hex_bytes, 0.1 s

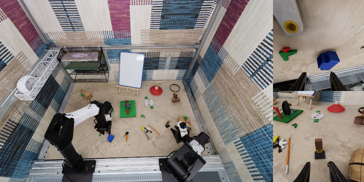R 260 836 322, -46 37 80, 88 6 48, 30. L -222 848 297, 13 92 -36, 98 -17 -10, 42. Camera 902, -1 78 62, 100 1 0

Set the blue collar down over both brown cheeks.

804805802800800800ABA80A7F57F57B77FF7208D6
